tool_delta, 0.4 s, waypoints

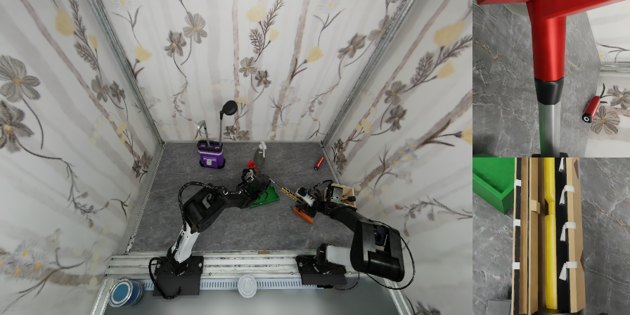R 345 845 391, -48 71 52, 59 -18 79, 54. L 173 799 505, 50 44 75, 40 -88 25, 10. Camera 897, 1 78 63, 100 -1 0

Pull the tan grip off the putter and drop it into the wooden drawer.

R509503499498505498501 L500500500500499500490
